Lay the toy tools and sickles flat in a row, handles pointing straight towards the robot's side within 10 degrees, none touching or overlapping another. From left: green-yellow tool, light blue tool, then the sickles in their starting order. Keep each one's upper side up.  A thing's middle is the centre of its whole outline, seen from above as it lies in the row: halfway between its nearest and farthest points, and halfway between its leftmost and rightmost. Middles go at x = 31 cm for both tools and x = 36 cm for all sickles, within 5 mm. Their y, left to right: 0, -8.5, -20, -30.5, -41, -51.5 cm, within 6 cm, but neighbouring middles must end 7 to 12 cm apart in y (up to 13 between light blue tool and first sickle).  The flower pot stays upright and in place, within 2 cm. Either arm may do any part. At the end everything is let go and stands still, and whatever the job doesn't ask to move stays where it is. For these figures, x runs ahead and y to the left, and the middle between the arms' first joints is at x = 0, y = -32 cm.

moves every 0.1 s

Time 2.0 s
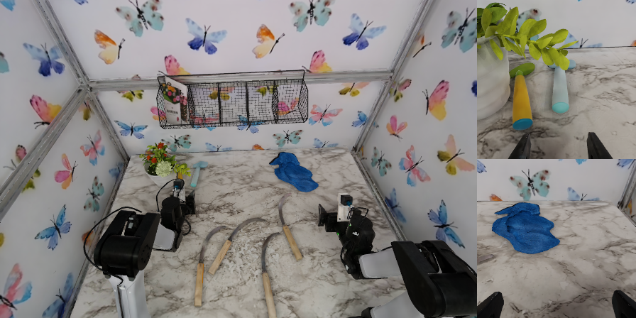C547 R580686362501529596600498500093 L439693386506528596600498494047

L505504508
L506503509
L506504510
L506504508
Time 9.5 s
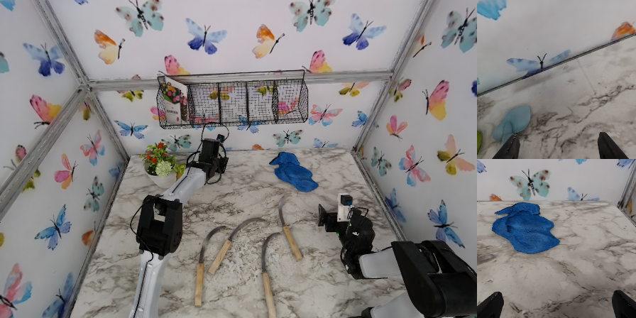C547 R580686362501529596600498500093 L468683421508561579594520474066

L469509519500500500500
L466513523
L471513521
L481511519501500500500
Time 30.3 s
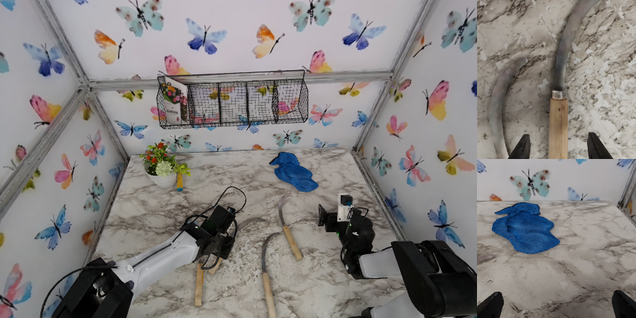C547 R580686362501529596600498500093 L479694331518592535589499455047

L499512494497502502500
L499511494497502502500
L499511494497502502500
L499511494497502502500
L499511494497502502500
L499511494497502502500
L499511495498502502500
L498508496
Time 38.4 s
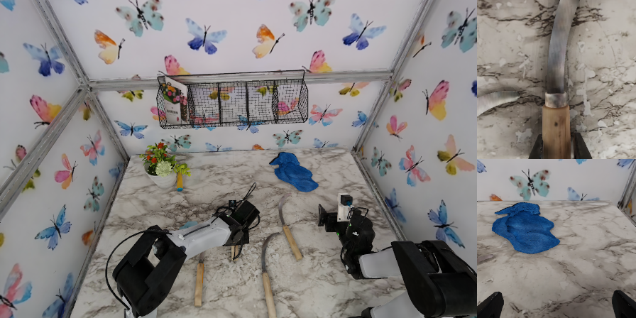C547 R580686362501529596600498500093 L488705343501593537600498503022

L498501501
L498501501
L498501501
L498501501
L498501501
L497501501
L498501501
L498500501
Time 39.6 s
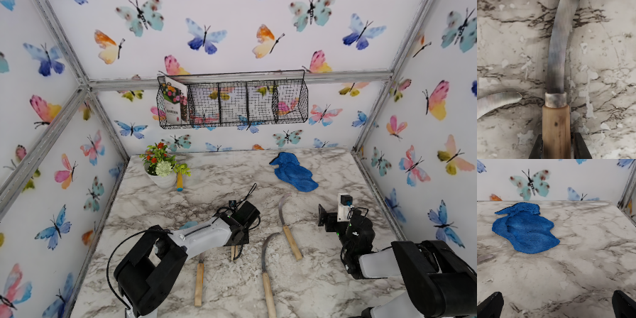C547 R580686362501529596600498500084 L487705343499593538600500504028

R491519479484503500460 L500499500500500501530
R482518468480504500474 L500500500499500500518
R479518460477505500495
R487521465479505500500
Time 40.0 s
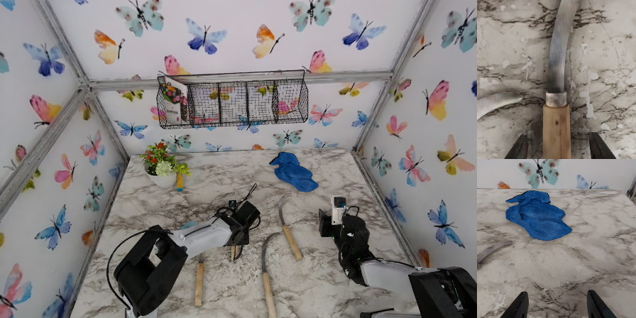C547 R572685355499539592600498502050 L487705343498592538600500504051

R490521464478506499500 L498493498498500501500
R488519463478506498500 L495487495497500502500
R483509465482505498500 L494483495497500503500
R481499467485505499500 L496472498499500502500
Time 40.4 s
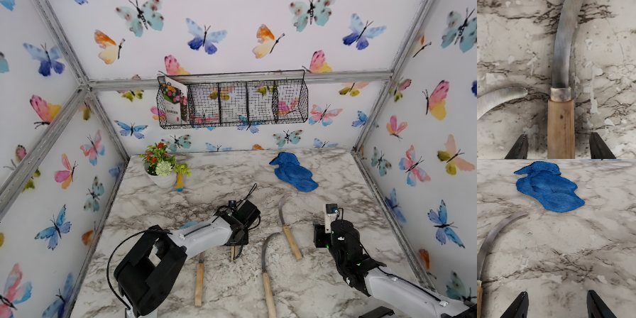C547 R565687345499553585600498502050 L486704342496593535600503504051

R482498467484506499500 L498462503502500500500
R484498468485506498500 L500457505504501499500
R483497468486506498500 L493455514509500498500
R483497468486506498500 L486456521514500497500
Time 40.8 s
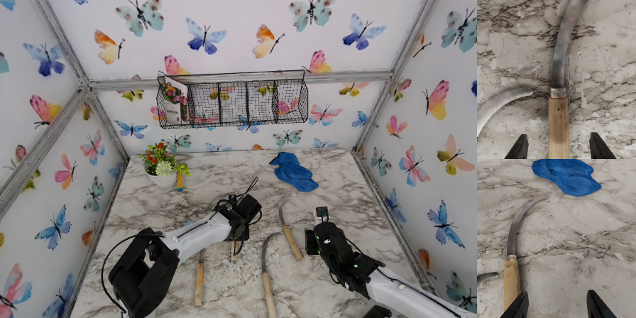C547 R555685337497563577600499504050 L486696344497592539600502504051

R484496469487506499500 L482460525516500498500
R483497470487506499500 L476467529518499498500
R482502469486506499500 L473474530519499499500
R481506470486505498500 L473479529518499499500
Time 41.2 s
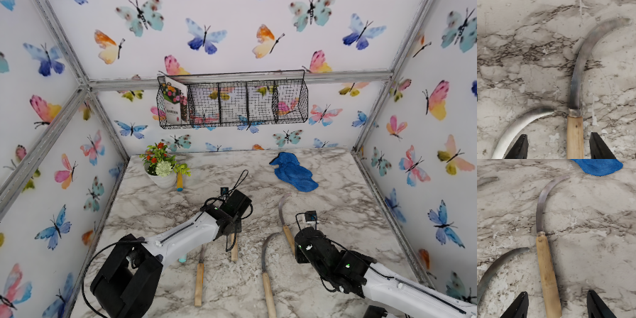C547 R544683328495572569600501506050 L479690350496586550600501506051

R481507470487504498500 L473478530519499499500
R481507470487504498500 L474475532520499498500
R481506471488504498500 L475474530520499498500
R479506471487503497500 L475472531521499498500
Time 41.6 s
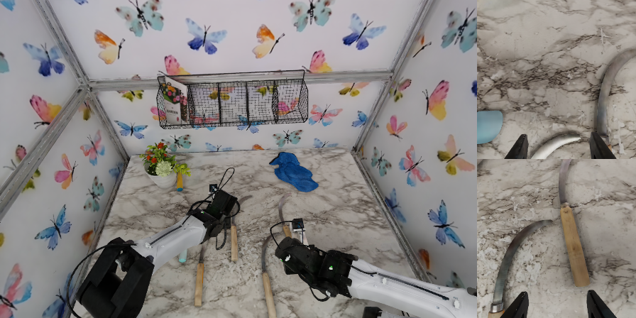C547 R534685319494580560600502507050 L470689356494579561600501508051

R478507470486503497500 L475472532522500498500
R479508470486502497500 L476472531522500498500
R478508469486501498500 L474473532523499498500
R476508468486501498500 L474473534525499498500
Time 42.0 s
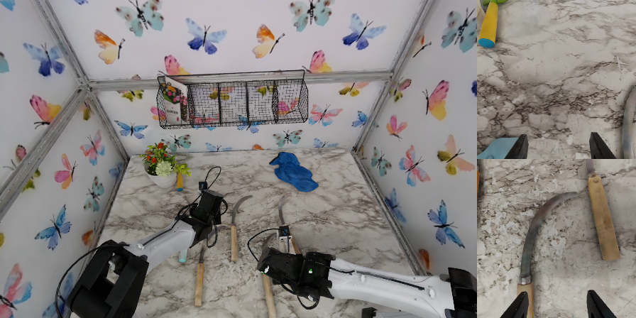C547 R524687311494587549600502508050 L461688362492569572599500510051

R478507472488500498500 L477473531524499499500
R478510475489500498500 L474475533525499499500
R480513477490500498500 L471477535526499499500
R486511482492500498500 L476481530523499500500
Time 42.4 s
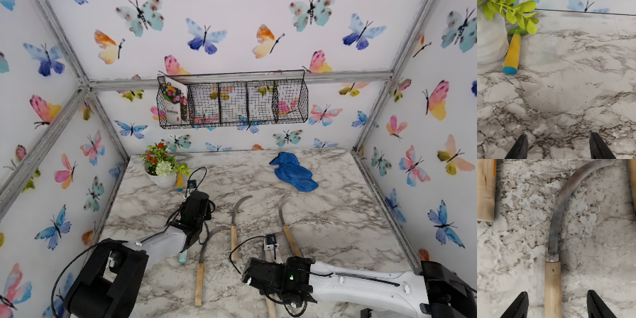C547 R515690303493591540599503510050 L451687369489555583599499514051

R491514487495500498500 L475489529521500501500
R495516492497500498500 L475491528522501501500
R497515495 L477489525519501501500
R502516496499500496500 L476491523518500501500
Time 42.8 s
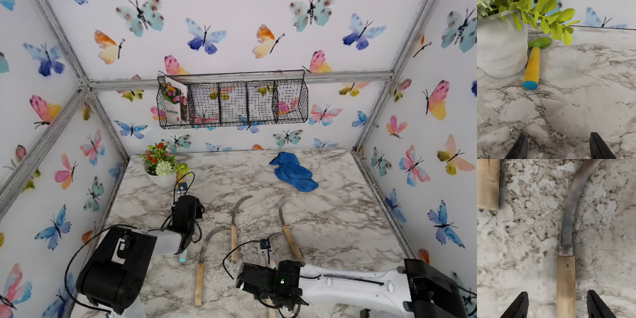C547 R512694301492592537599504511050 L442691375485545588599500517051

R507516496499500495500 L481488522518501501500
R510515496499500494500 L484489519517501501500
R510512496499500495500 L484493515514501501500
R509508496499500495500 L487491513512502501500
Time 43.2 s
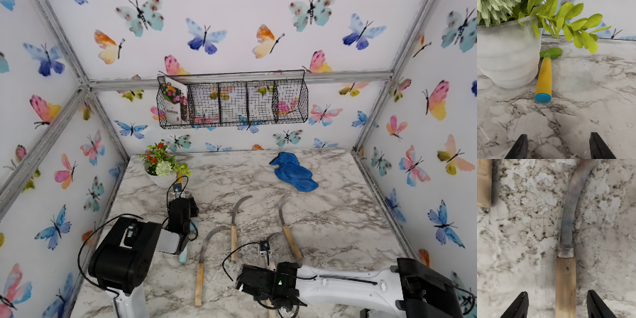C547 R512697301493593537599503511050 L436693379482536592598500519051

R508506496500500496500 L489490512511502500500
R508505496499500496500 L490491510509502500500
R508505496499500496500 L493493508508502501500
R509505496499500495500 L495494507506502501500
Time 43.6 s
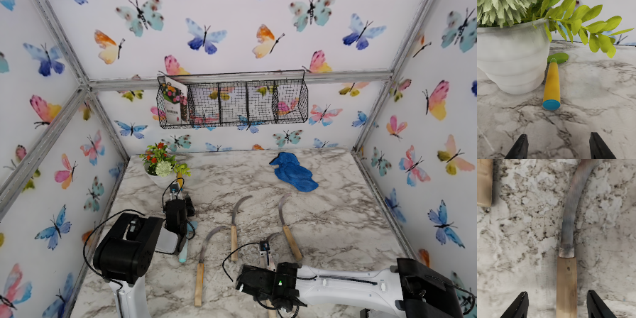C547 R512697301493593537599504511050 L432695381481532593598500520051

R509505496499500495500 L496495506505501501500
R509505497500500495500 L495495506504501500500
R509505497500500495500 L494495506504501500500
R509505497500500495500 L495494506504501500500
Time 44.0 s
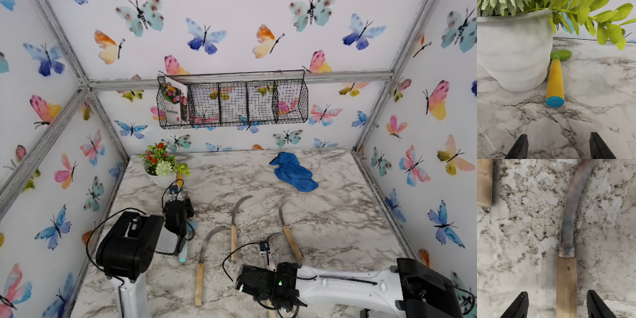C547 R512697301493593537599504511050 L431697381481532593598500520051

R509505497500500495500 L497491506505502500500
R509505497500500495500 L499490506505502500500
R509505497500500496500 L499489506505502500500
R509504498500500496500 L499489506505502500500
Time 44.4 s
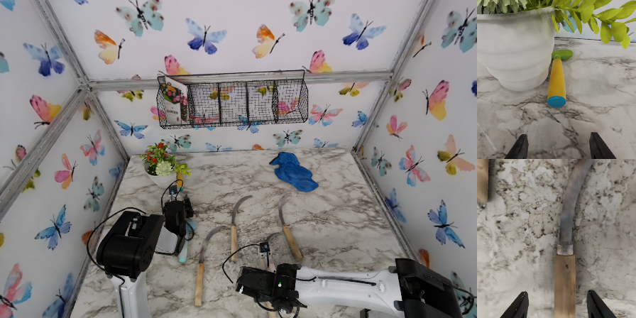C547 R513698300494593536599502511050 L431697381481532593598500521051

R507502500500501497500 L499490506505502500500
R504500501 L499490506504502500500
R504500501 L499490505504502500500
R504499501 L499489505504502501500
R503499501 L499489505504502501500
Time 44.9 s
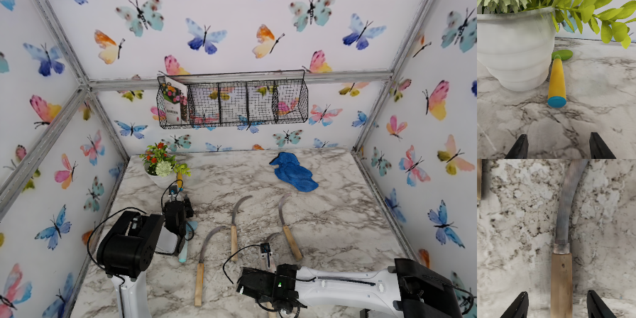C547 R514698300495593536599501511050 L431697381480532593598500521051

R503499501 L499490505504502500500
R503499501 L499489505504502500500
R503499501 L499490505504502500500
R503499501 L499489505504501500500
R503499501 L499489505504501500500
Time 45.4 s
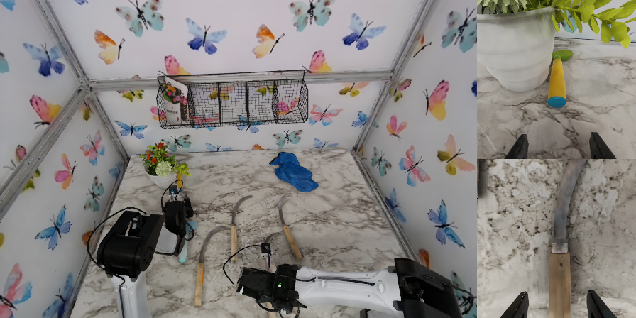C547 R514698300496593536599501511050 L431697381480532593598500520051

R502499501 L499490505504502500500
R501499502 L499490505504502500500
R500498502 L499489505504502500500
R500498502 L499489505504502500500
R500498502 L499490505504502500500
R499498502 L499489505504502500500
R499498502 L499489505504501500500
R499499501 L499489505504501500500
R499498501 L499489505504502500500
R499499501 L499490505504502500500
R499499501 L499490505504502500500
R496505503501500501500 L498494514504503500500
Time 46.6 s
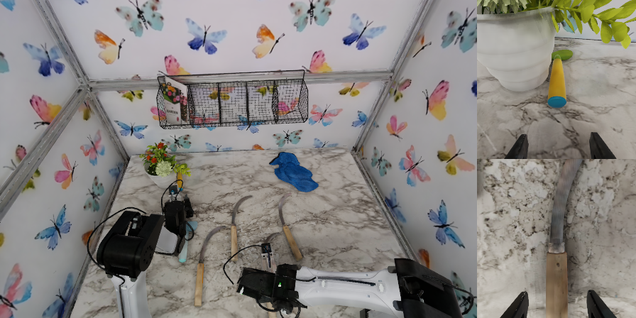C547 R515699300497593536599500510050 L431697381480532593598500520051

R494512504502500502500 L498498522504504500500
R494516504 L496502529504504500500
R496517503 L496503529504504500500
R496513503 L496501526504503500500
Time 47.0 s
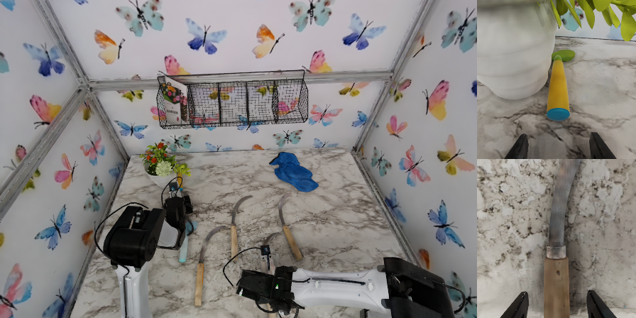C547 R515703300497593536599499510050 L429701388481532593598500520051

R497509503501500502500 L497499523504503500500
R497507502 L498497519504503501500
R499506502 L498497516504502501500
R500507501500500500500 L497497514503502501500
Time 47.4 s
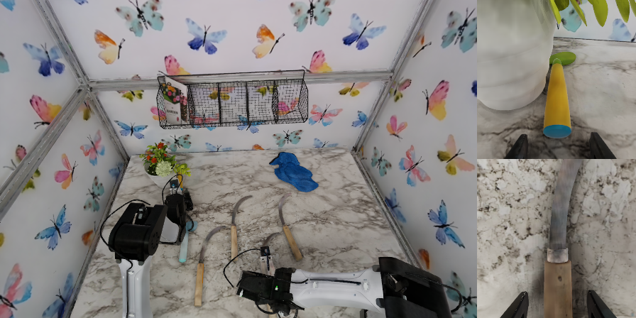C547 R515705300497593536599499510050 L428703393482531593598500519051

R500506501 L497496512503502501500
R499504502 L497496512503502501500
R499502502 L497497512503502500500
R499501502 L497498512503502500500
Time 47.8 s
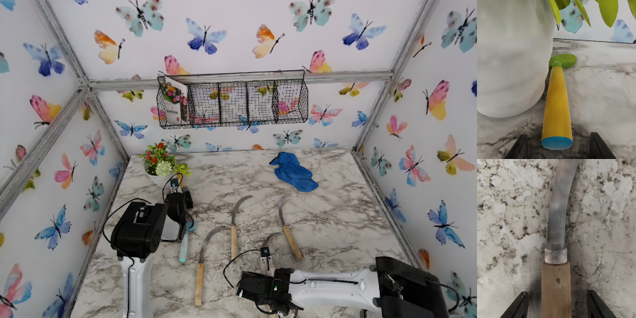C547 R515706300498593536599499510050 L428703395481530594598500519051

R499501502 L497497509502502500500
L497498506
L497498504
L498498504
L498498504
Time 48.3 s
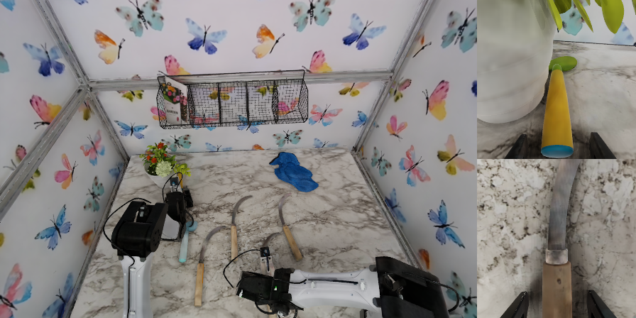C547 R515706300497593536599499510050 L428703396482529594598500519051

L498499504
L498498504
L498498504
L498498504
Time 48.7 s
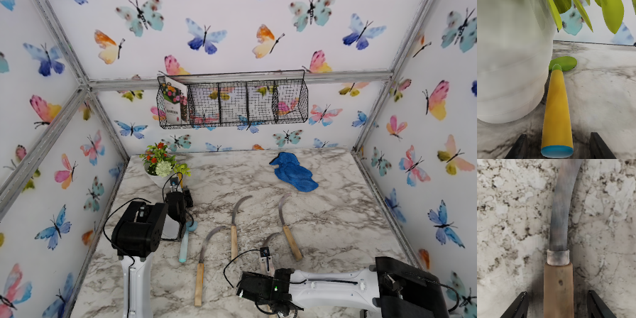C547 R514707300497593537599500510050 L428703396482529594598500519051

L498498504
L498498504
L498499503
L499499502
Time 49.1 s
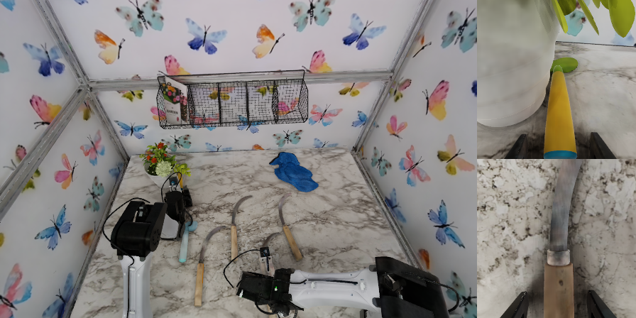C547 R514707300497593537599500510050 L427703397482529594598499519051

hold
hold
hold
R500500499500500500495 L500499500501500501495
R500500499500500500495 L500499500501500500495
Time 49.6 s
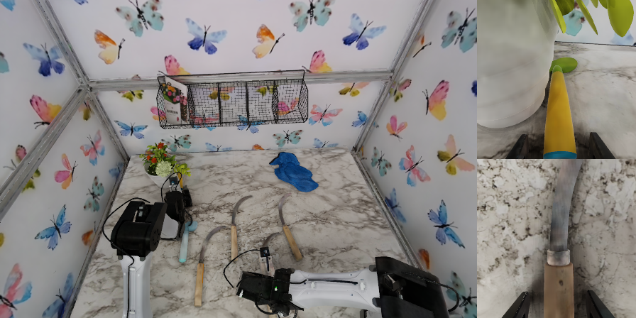C547 R514707300497593537599500510047 L427703397483529594598500518048

R500500500500500500494 L500499500501500500494
R500500500500500500494 L501499500501500500494
R500500500500500500494 L501499500501500500494
R500500500500500500494 L501499500501500500494
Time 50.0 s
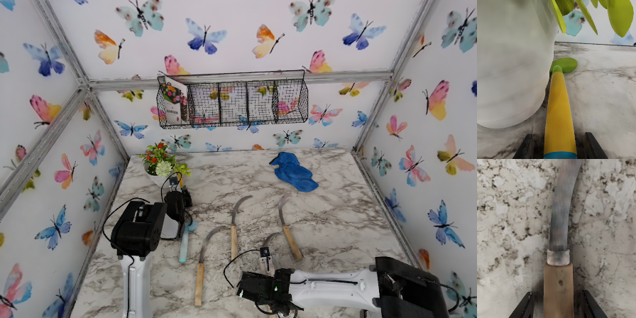C547 R514707300497593537599500511039 L427703397483529594598500518040

R500500500500500500494 L501499500501500500494
R500500500500500500494 L501499500501500500494
R500500500500500500494 L500499500501500500494
R500500499500500500494 L500499500501500500494
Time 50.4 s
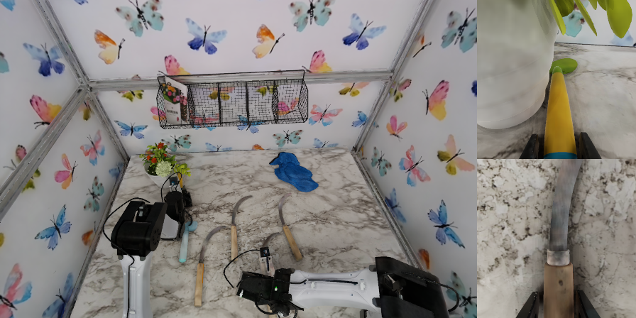C547 R514707300497593537599500511031 L427703397483528594598500518032

R500500500500500500494 L500499500500500500494
R500500500500500500494 L500500500500500500494
R500500500500500500494 L501500500500500500494
R500499500500500500494 L501500500500500500494
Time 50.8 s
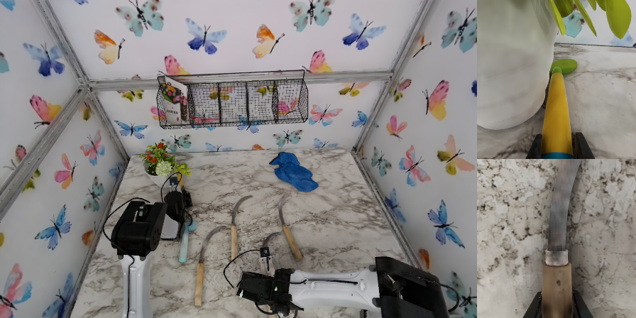C547 R514707300497593537599500511023 L427703397483528594598500518025

R500500500500500500494 L500500500500500500494
R500499500500500500495 L501500500500500500495
R500499500500500500495 L500500500500500499495
R500499500500500500507 L500500500500500500507
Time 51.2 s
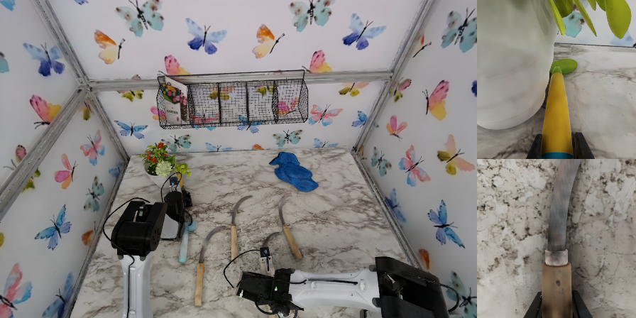C547 R514707300497593537599500511023 L427703397483528594598500518025

L501500500
hold
hold
R502490501500499498508 L506500493499499500508
R505481502499498497500 L512500487498498500500
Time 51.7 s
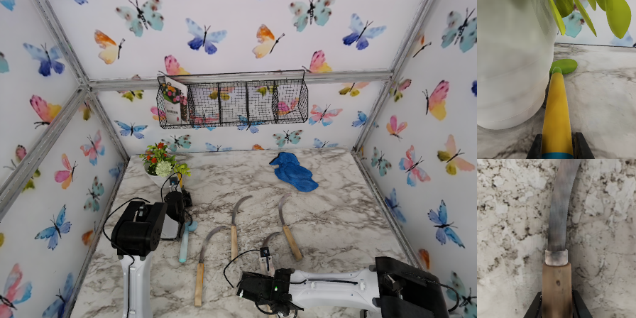C547 R515706300498593536599498511023 L427703397482528594598500518025

R502476517 L518503477494499499500
R497474531500498501500 L524505467489500499500
R493477534501499503500 L524506467487501499500
R493484535501498503500 L519505466484501499500
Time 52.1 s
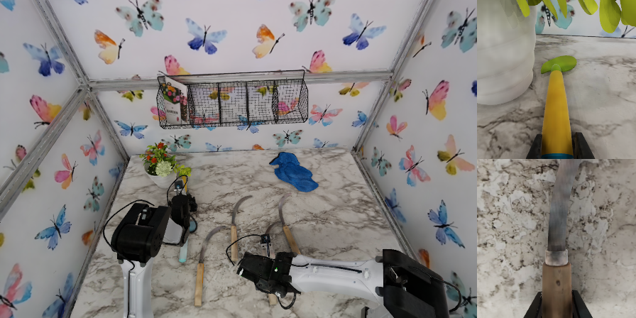C547 R516701310500593537600497509023 L434703391484533593599501517025

R494490536500498502500 L513504465482500498500
R493493541499499502500 L511504461480500498500
R493496533 L509504467483500499500
R491496533500499503500 L509504465483501499500
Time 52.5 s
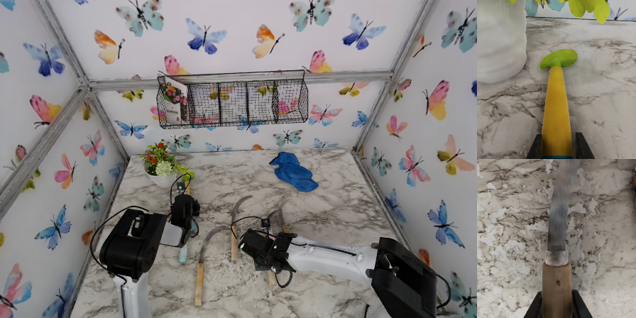C547 R517700322502593537600496507023 L437702383486545588599501516025

R491496536500499504500 L509503462482502499500
R489495540500500504500 L510501459481503499500
R490496546501502505500 L506497454481505498500
R489496546502502505500 L499497449481506498500
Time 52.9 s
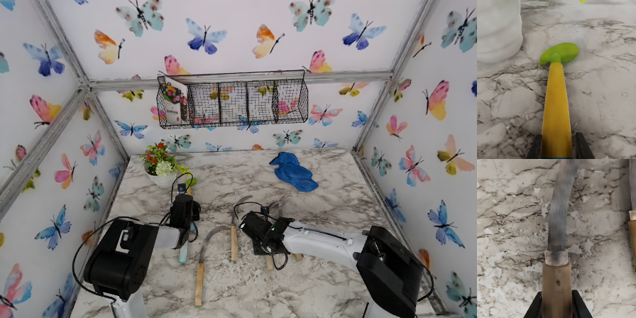C547 R517700334502593536600496504023 L440699374489557582599501512025

R488497534502501505500 L496499455484505498500
R488503526502500505500 L489502457485505498500
R488508521502500505500 L480504458485505499500
R487509518501499505500 L478505459486504500500
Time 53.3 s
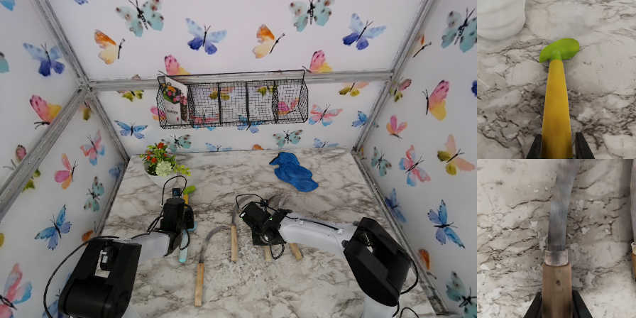C547 R517703341503593536600496502023 L437698364494566575600500508025

R488509513501500505500 L477505457486504500500
R490507510501500504500 L478505455485505500500
R490506507501500504500 L478506456486505500500
R491505505501500504500 L478507453486504500500
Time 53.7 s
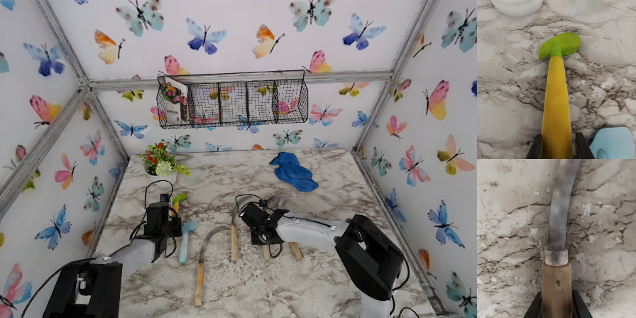C547 R516706342503593536600496502023 L428697354496572569600500506025

R492502504501499504500 L480509451486504500500
R492500503501500504500 L483509454487503500500
R494501502500500503500 L487512451488502500500
R494501502 L490514449489501500500
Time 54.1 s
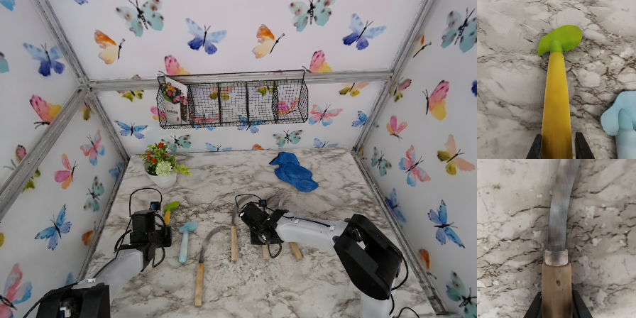C547 R516706343502593537600497502023 L422697344497577563600500506025

R494501502 L494514455490501500500
R494501502 L495513458493501500500
R494501502 L497512462496501500500
R494501502 L497511464
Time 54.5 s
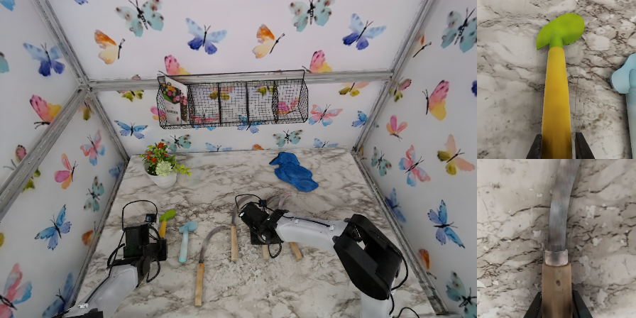C547 R516706343502593537600497502023 L420700333496580560600500506025

R494500502 L499509469499500500500
R495499502 L500507475500500500500
R496499502 L501507477501500500500
R496499502 L500505481
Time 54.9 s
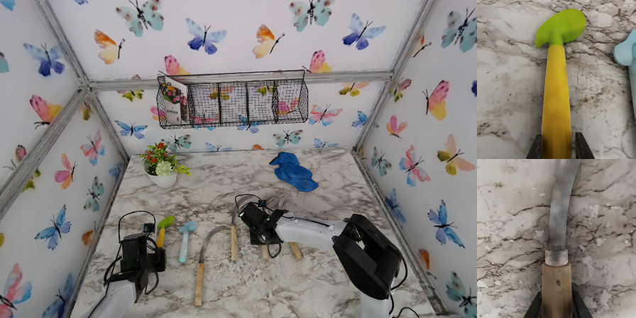C547 R515707343501593536600498502023 L420702327496579561600500506025

R497499502 L500503486501500500500
R497499502 L500503488
R497499502 L500503487502500500500
R497499502 L500503486
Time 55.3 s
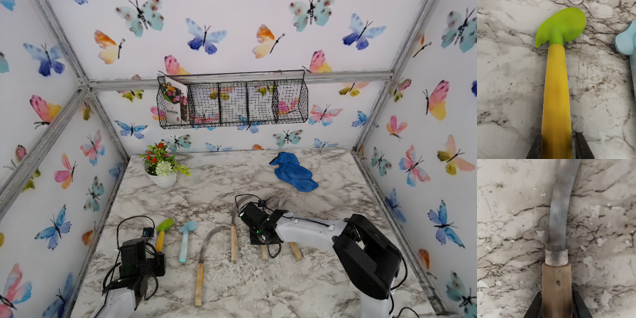C547 R515707343501593536600498502023 L420703324496578562600501506025

R497499502 L500503487502500500500
R498499501 L500502491
R499499501 L501501494
L501500495
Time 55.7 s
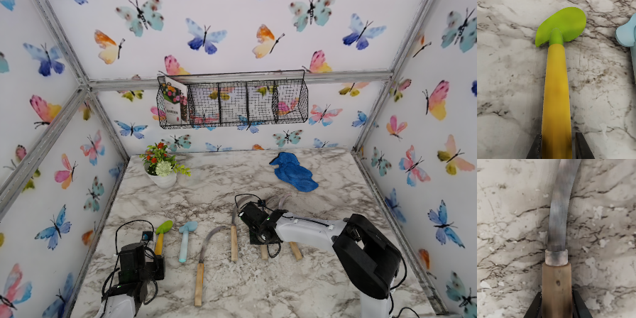C547 R514707343500593536600499502023 L420703322495577563600501506025

L501500496
L501500496
L501500496
L501500496
L501500496
L501501496
L501500496
L501500496
L501500497
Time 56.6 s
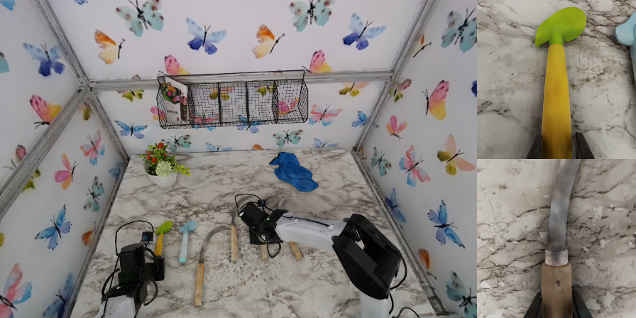C547 R514707343500593536600499502023 L420703322495577563600501506025

L501500497
L501501497
L501501497
L501500498
L501500498
L501500498
L501500498
L501500498
L500500498
hold
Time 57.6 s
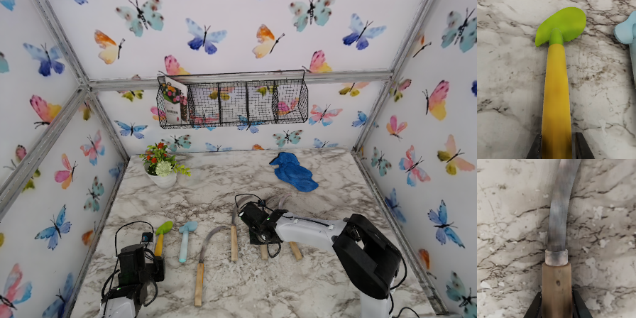C547 R514707343500593536600499502023 L420703321496577563600501506025

hold
hold
hold
R499499500500500500526 L500500499500500500523
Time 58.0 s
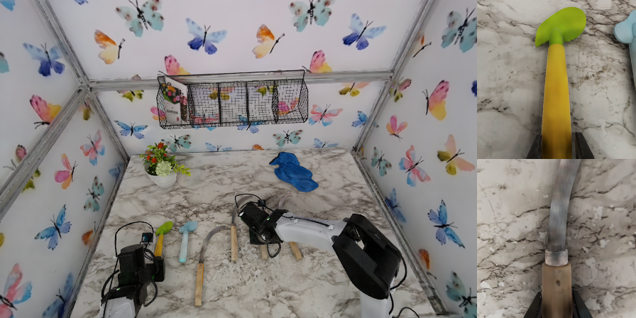C547 R514707343500593536600499502028 L420703321496577563600500506029

R500499500500500500526 L500500500500500500523
R500500500500500500515 L500500500500500500514
hold
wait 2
R504492495498499498500 L500496492496499499500
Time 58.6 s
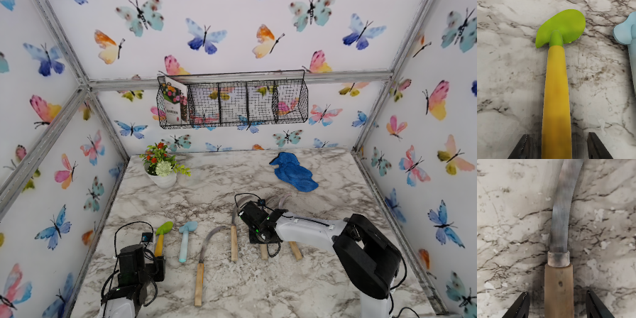C547 R514706343500593537600500502048 L420703321496577563600500506047

R508483492496499496500 L501491485492499499500
R508466492496497496500 L501475484491496499500
R508452492497495497500 L502460487491494499500
R519443494500488500500 L516458485490492500500
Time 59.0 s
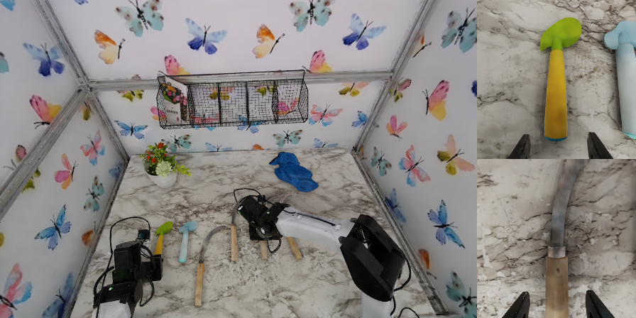C547 R514698343500593536600499503048 L421693319495579561600500508047

R531441494501482501500 L530463479487491500500
R540461494501481500500 L538478476486492499500
R541484492500481498500 L532487478486490500500
R536505489499481496500 L527491482488490500500
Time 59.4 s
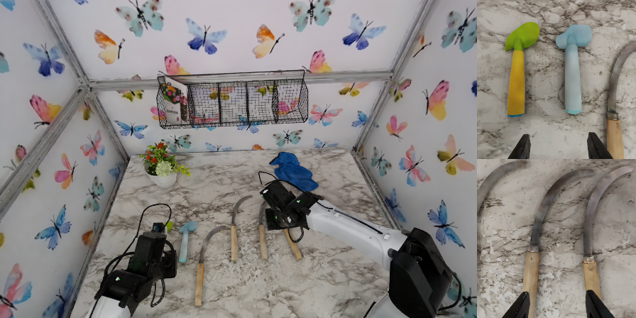C547 R527684345493592539599501514048 L437684316500584554600498504047

R522510491499484497500 L515495488491490501500
R514510495501486500500 L518498491494492501500
R512510498502489501500 L524502492495495500500
R516514498503491501500 L535504493495498500500
